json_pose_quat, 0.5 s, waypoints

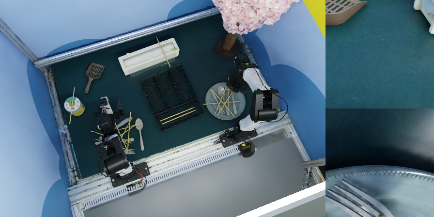R 236 -371 50, -2 2 -100, -81 -59 1, 4. L 380 291 72, 90 -20 -39, -18 -98 9, 93. Camera -124 168 1364, 28 -10 -95, -33 -94 0
{"right": {"position": [0.236, -0.371, 0.050], "rotation": [0.004, -0.890, 0.455, 0.015], "gripper": 0.004}, "left": {"position": [0.380, 0.291, 0.072], "rotation": [0.088, 0.833, -0.048, 0.544], "gripper": 0.093}}

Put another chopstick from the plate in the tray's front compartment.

{"right": {"position": [0.235, -0.371, 0.130], "rotation": [0.001, -0.891, 0.455, 0.002], "gripper": 0.000}, "left": {"position": [0.380, 0.291, 0.073]}}
